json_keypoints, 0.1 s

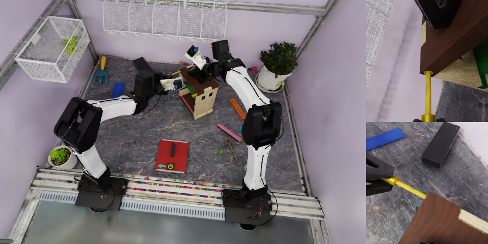R 482 -19 223, 35 72 -60, 90 -43 0, 0. L 469 75 206, 86 -45 -25, -40 -28 -87, 11. Camera -160 -30 888, 50 3 -87, 10 -100 2
{"right": {"points": [440.1, -105.7, 295.1, 472.9, -15.0, 223.0, 490.9, -23.7, 223.1]}, "left": {"points": [366.2, 129.9, 235.6, 462.7, 71.1, 192.5, 475.0, 79.7, 219.1]}}

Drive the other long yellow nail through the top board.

{"right": {"points": [439.8, -105.8, 295.3, 472.6, -15.3, 223.0, 490.6, -23.9, 223.1]}, "left": {"points": [371.5, 123.4, 236.4, 468.3, 65.2, 193.6, 479.8, 73.1, 218.1]}}
